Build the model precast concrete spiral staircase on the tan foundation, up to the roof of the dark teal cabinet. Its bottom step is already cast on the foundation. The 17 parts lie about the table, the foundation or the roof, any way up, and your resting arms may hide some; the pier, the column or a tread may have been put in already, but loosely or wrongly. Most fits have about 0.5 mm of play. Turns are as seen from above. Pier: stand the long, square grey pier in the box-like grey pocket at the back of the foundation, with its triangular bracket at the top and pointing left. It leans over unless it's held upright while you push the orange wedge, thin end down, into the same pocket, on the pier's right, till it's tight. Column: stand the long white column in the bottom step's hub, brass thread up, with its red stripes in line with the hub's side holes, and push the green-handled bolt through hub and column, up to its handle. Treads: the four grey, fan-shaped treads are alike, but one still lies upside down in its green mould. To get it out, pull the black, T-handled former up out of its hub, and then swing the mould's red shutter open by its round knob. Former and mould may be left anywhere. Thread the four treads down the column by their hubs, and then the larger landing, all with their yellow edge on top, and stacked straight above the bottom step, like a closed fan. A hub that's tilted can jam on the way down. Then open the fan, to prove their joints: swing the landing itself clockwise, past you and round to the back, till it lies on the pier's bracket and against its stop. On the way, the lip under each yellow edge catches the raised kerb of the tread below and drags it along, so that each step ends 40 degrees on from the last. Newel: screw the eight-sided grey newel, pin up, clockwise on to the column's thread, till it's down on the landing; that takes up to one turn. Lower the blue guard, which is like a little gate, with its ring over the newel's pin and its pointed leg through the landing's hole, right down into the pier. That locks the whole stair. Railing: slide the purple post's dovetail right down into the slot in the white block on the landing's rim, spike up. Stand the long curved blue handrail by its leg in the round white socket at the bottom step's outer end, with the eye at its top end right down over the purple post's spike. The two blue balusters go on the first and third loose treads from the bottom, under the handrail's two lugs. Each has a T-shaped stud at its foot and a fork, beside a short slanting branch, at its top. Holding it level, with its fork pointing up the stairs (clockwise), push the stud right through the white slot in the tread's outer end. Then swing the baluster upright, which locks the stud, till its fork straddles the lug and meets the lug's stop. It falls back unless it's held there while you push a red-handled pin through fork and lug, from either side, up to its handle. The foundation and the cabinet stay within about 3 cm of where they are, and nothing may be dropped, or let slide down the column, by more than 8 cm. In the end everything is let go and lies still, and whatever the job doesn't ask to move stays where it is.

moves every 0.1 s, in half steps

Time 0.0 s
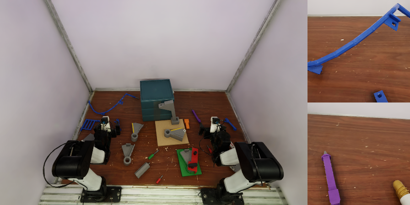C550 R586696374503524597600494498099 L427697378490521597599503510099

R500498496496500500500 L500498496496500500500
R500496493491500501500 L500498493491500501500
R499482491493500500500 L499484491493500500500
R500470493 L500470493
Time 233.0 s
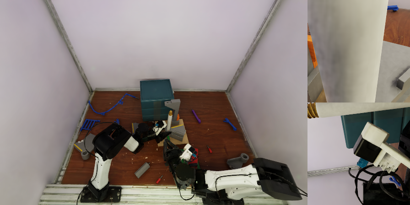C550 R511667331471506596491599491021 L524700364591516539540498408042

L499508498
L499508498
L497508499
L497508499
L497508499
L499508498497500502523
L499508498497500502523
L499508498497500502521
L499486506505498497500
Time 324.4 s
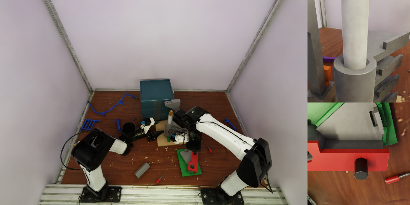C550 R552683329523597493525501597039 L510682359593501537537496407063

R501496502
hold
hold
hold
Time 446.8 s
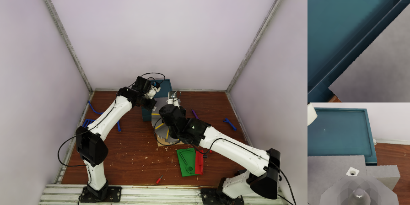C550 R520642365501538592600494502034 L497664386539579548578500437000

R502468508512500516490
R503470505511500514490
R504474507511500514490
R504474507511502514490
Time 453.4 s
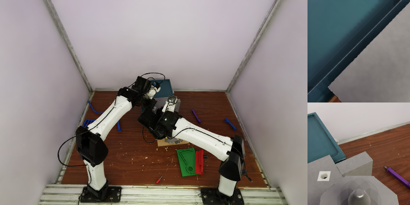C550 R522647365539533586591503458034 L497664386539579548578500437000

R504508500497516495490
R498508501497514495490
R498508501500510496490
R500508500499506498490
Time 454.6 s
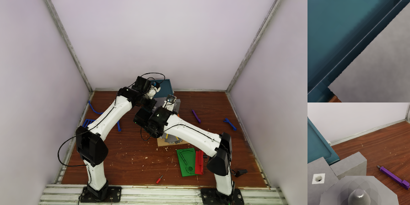C550 R522647365545533583588502452034 L497664386539579548578500437000

R487504506501498502522
R480500513502494503522
R473496517503478505519
R471478522510464508500
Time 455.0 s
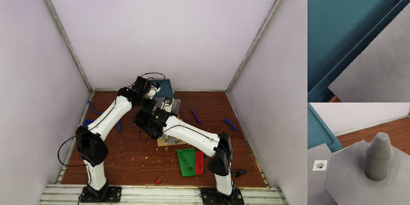C550 R521653365542536583590493457054 L497664386539579548578500437000

R478458518513454513500
R477422519519448523500
R475424520518446522500
R472432519517446520500
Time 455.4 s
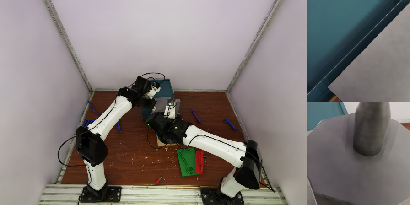C550 R522655364520541589598493481054 L497664386539579548578500437000

R468436517518446517500
R469434514516446518500
R472430512517446520500
R473432510516444518500
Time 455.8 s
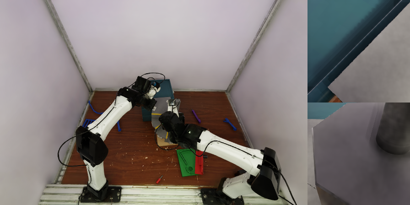C550 R521656364497545589600493507054 L497664386539579548578500437000

R475432508518444517500
R473432505518444517500
R473430505519444519500
R472426503520442521500
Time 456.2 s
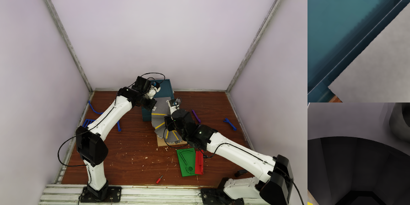C550 R520658364474549583594496532054 L497664386539579548578500437000

R473422502520442521500
R474424500520442518500
R475428497522442517500
R475432494521442515500
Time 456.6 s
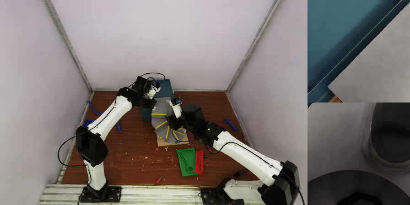C550 R520658364452551572584501555054 L497664386539579548578500437000

R478432495521442515500
R479434492522440512500
R480436491522440512500
R479436492521440511500
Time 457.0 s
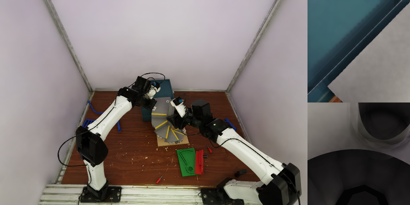C550 R520658363435551556568505573054 L497664386539579548578500437000

R479432501523450511500
R481432507525458510500
R482432513528466511500
R483432515528474511500
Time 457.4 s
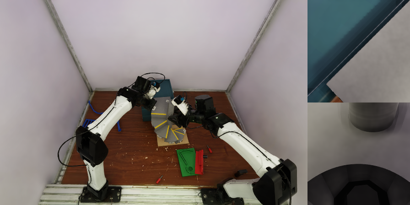C550 R521658363426551543554508584054 L497664386538579548578501437000

R482432516528480511500
R483432518530488510500
R483432518530492510500
R484434517530494510500
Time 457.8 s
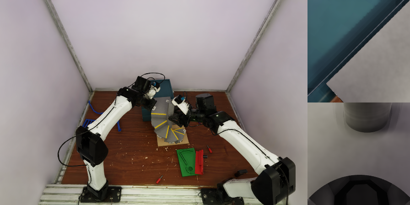C550 R521657363424551540551509586054 L497664386538579548578501437000

R484434519530494510500
R485436518528494511500
R487442517525496510500
R493462511518500506500
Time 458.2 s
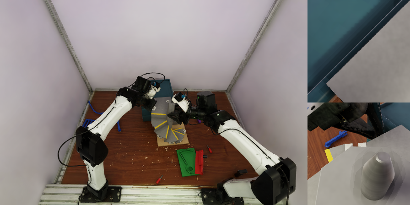C550 R519651365421545542548503588054 L497664386539579548578500437000

R498480508511502503500
R500488504506502501500
R505492504
R506496501
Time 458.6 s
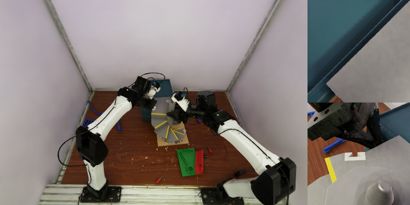C550 R518650365420542543547500588054 L497664386539579548578500437000

R506496501
R506498501
R506498501
R504498500
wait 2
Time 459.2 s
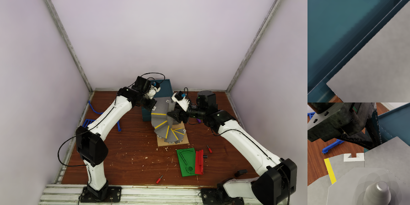C550 R518649365420542544548500588054 L497664386539579548578500437000

hold
hold
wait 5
R500502500500500500460
R500502500500500500460
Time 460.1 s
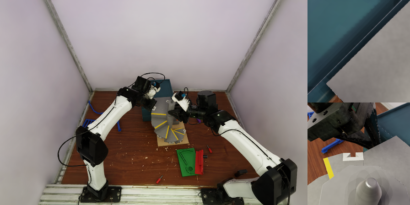C550 R518649365421542544548500588035 L497664386539579548578500437000

R500502500500500500466
R500502500500500500467
R500502500500500500467
R500502500500500500467
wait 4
R503504505498516501490
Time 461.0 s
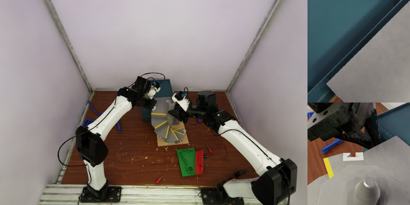C550 R519649365421542544549500587034 L497664386539579548578500437000

R507506512498532501490
R508508514498548501490
R513508518497556499490
R516510518496562500490
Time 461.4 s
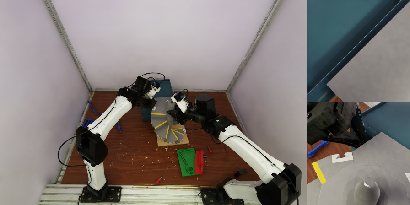C550 R519649365431543558564499577034 L497664386539579548578500437000

R519512516497566502490
R521512515498568501490
R523512514498568501490
R524514513497568502490
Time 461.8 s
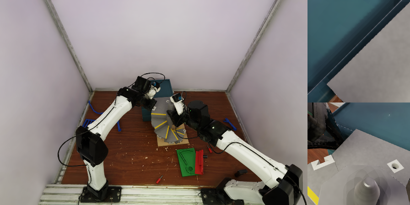C550 R519649365450543575583498556034 L497664386539579548578500437000

R528514511497570502490
R527516509498570501490
R525516510497570499490
R526516508496570498490
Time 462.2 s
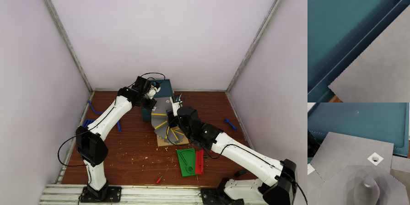C550 R520649365473542587595499530034 L497664386539579548578500437000

R526516505496570498490
R529518501497570495490
R531518497497570495490
R535518495497570495490
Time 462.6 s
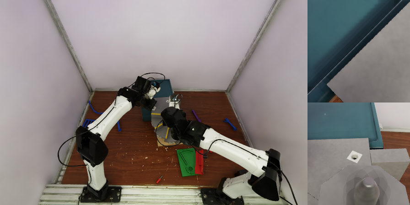C550 R520649365500543590600499500034 L497664386539579548578500437000

R536520490499568494490
R539518488499566491490
R540516485498564489490
R532516487498552489490
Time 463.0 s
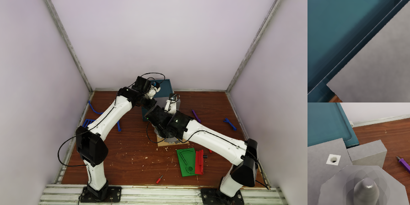C550 R521649365525544586596500471034 L497664386539579548578500437000

R526514489501540490490
R521514492502528492490
R514512496501522490490
R506510499501520490490
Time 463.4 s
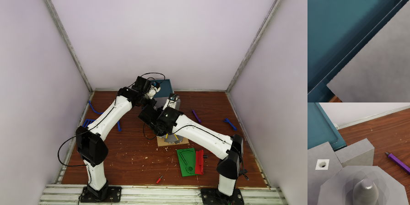C550 R521649365536544582591503458034 L497664386539579548578500437000

R501510502501518490490
R503510501501514490490
R504510500502508492490
R504510500502506492490
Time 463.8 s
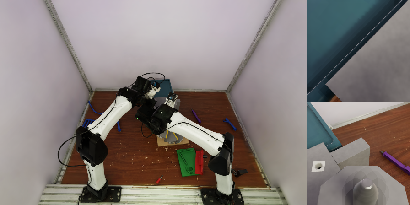C550 R521649365541545580589502454034 L497664386539579548578500437000

R503510498502504492490
R503510501502504492490
R500510500502502492490
R501510502501502490490
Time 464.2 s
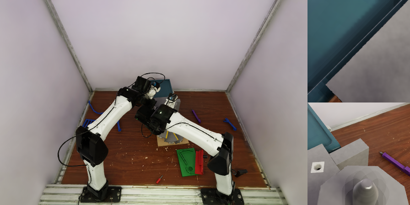C550 R521649365542543580588503453034 L497664386539579548578500437000

R501510502499500491490
R501508502499500494490
R503508501
R500508500
R500508500
R500508500
R500508500
R499508498
R499508498
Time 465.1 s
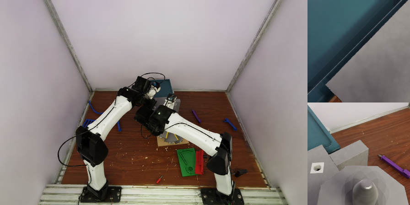C550 R521649365543541580588501452034 L497664386539579548578500437000

R499508498
R499506498
R499504498
R499504498
R499504498
R499504498
R499504498
R499504498
R499504498
R491500505499496503521
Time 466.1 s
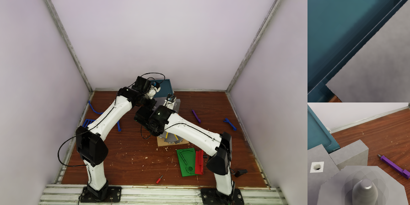C550 R521650365543541580588500453035 L497664386539579548578500437000

R483496510502494503521
R478490514505478504519
R478470518513464506500
R488452515516454507500
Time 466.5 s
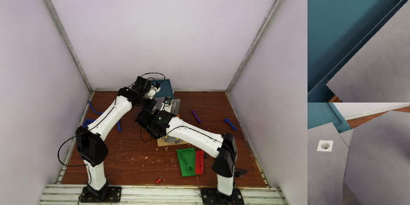C550 R519656365535545582593496463054 L497664386539579548578500437000

R491432512515450512500
R486434516515448509500
R482434516518448510500
R482434513518446510500
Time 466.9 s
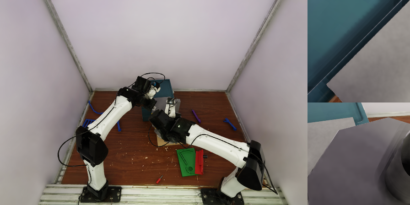C550 R520656365512547587599496489054 L497664386539579548578500437000

R482436509517446508500
R484436508515446509500
R484438505515446509500
R485438502516446511500
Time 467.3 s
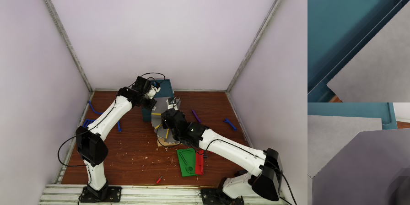C550 R519657365488549586599497515054 L497664386539579548578500437000

R486438499516446511500
R485438498518446510500
R485436498519446512500
R486438497517446513500
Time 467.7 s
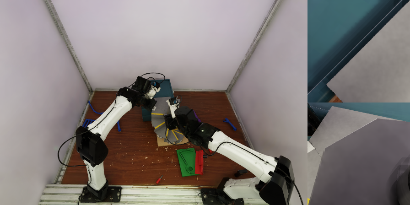C550 R519657365465550580591499541054 L497664386539579548578500437000

R485438495516446511500
R487440494516446511500
R488442491518446510500
R490442487518446510500
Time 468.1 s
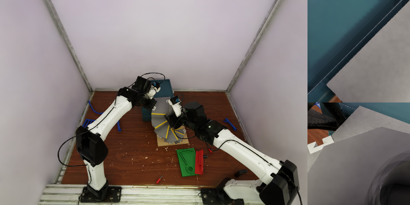C550 R518657365446550567578502562054 L497664386539579548578500437000

R490444487518446510500
R491446485518444510500
R489446486518444510500
R490446495517454508500
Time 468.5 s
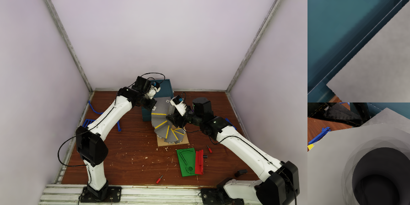C550 R519656364429548552561504579054 L497664386539579548578500437000

R491444501518462506500
R496444505518470506500
R499444506518480506500
R499444506518488506500
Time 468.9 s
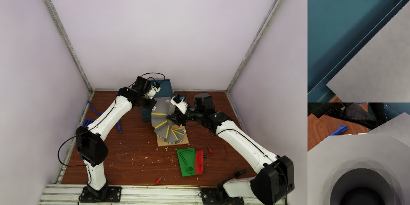C550 R518656364422547541549506587054 L497664386539579548578500437000

R499444506518494506500
R500444507519498505500
R502444511519500505500
R503444512519502505500
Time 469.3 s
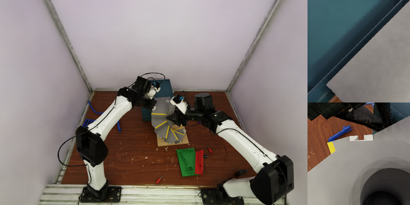C550 R518655364421546539546505588054 L497664386539579548578500437000

R502450511518502506500
R502462508514502503500
R502474503511502503500
R502476503509502504500
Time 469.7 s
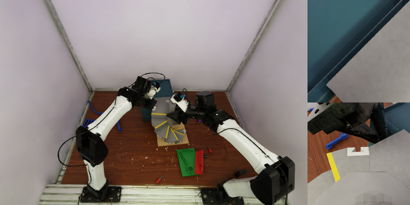C550 R518651365420544541546502589054 L497664386539579548578500437000

R502482503507502503500
R502492503
hold
R501504502
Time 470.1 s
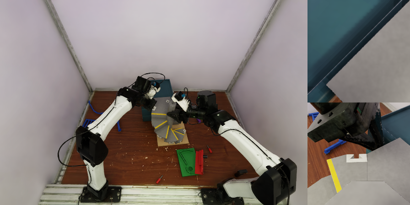C550 R518649365420541543547499588054 L497664386539579548578500437000

R501504502
R501504502
R501504502
R500504500
R500504500
R500504500
R500504500
R500504500
R500504500
R500504500
R500504500
R500504500
R500504500497500499460
R500504500497500499460
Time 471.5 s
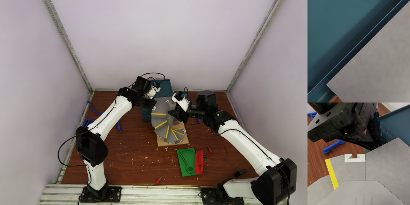C550 R518649365420541543547499588034 L497664386539579548578500437000

R500504500497500499466
R499504498497500499468
R499504498497500499468
R499504498497500499468
R499504498
hold
R499504498
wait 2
R499504498
hold
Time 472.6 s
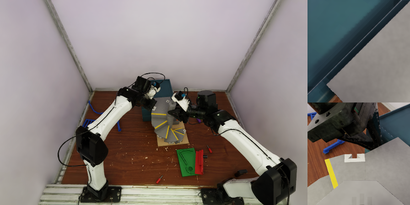C550 R518649365420542543547500588034 L497664386539579548578500437000

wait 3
R503506505500516500490
R507508512497534499490
R513508513499548498490
R516510514499558498490
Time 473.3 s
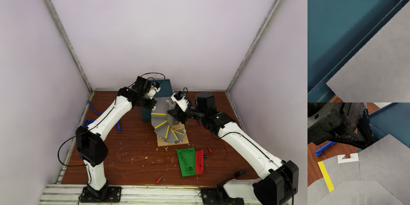C550 R518649366426543552558500581034 L497664386539579548578500437000

R520512514500562500490
R523512514500566500490
R526514512500566500490
R528514511500568500490
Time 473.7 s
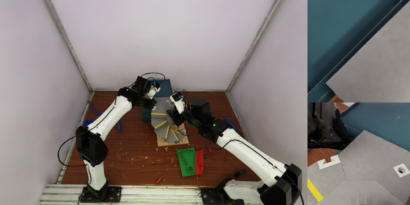C550 R518649366444543571578499562034 L497664386539579548578500437000

R529516508500568500490
R529516506500568500490
R531516504500570500490
R531518504499570498490
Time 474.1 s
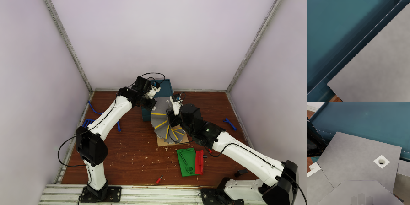C550 R519649366467542584593500537034 L497664386539579548578500437000

R530518503498568497490
R531518500498568497490
R533520496497568495490
R534520493497568495490
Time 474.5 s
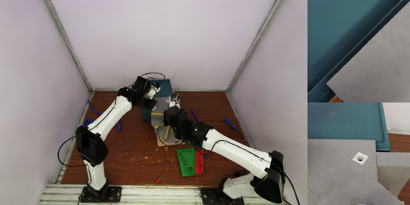C550 R520649366494543590600500507034 L497664386539579548578500437000

R536520490499566494490
R538520486498564492490
R539518483499562491490
R541516479498562489490
